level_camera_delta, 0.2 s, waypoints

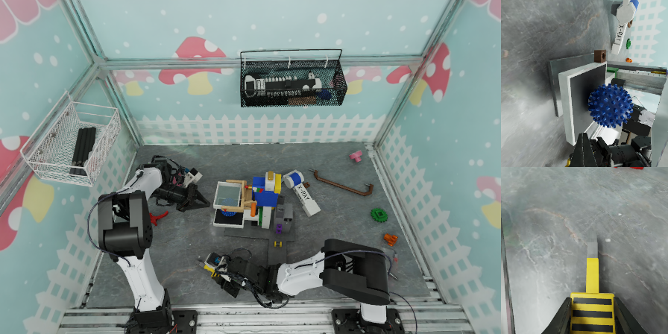R -102 857 258, -73 60 33, 41 -1 91, 40. L -152 772 465, 82 57 1, 57 -82 -9, 0. Camera 892, 0 77 63, 100 0 0

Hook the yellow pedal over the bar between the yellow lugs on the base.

R498489500500501503460 L500500500500500500500
